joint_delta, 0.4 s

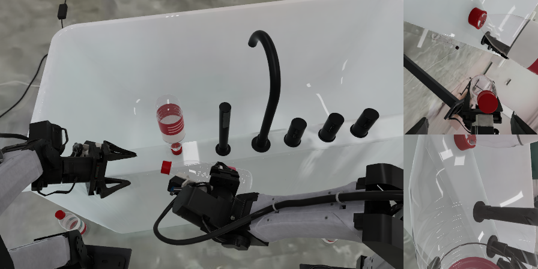R joints 74 101 50 -8 51 -22, 224 9 647, 84 11 -54, 55 -21 81, 60. L joints 18 68 31 -45 61 -35, 212 223 682, 34 -80 -49, 57 -24 79, 73. Camera -84 -4 1285, 56 8 -83, 9 -100 -4

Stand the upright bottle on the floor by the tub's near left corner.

R500549546464499506490 L460483485544530412501
